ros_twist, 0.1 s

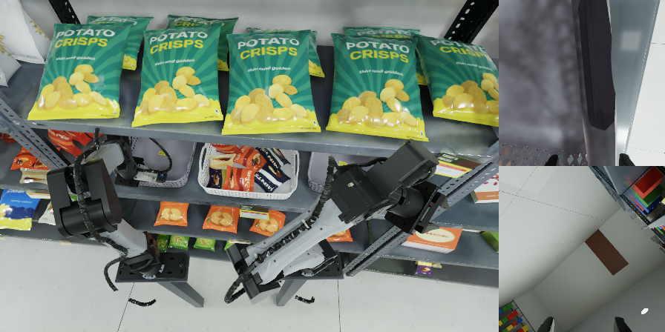R 10 -438 358, -11 -87 -47, 64 -43 63, 39. L 283 331 62, 21 17 -96, -97 14 -19, 39. Camera -197 -61 865, 55 0 -84, -1 -100 -1

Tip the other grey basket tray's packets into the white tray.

right_twist: {linear: {x: 0.000, y: 0.000, z: 0.000}, angular: {x: 0.00, y: 0.00, z: 0.00}}
right_gripper: {position: 0.040}
left_twist: {linear: {x: -0.004, y: 0.008, z: 0.013}, angular: {x: -0.01, y: -0.08, z: 0.04}}
left_gripper: {position: 0.040}
